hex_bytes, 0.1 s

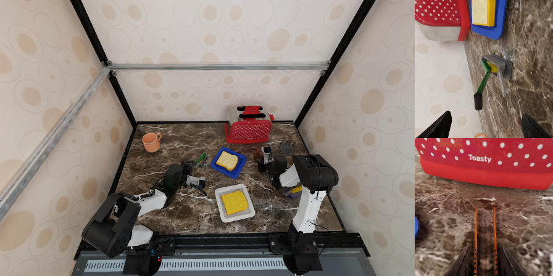R 313 863 562, -25 45 86, 96 1 28, 34. L -83 781 448, 39 47 79, -21 88 -42, 77. Camera 879, 0 77 64, 100 0 0

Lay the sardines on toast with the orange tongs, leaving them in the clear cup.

8008068057F97F2801B968008008008008008002B5
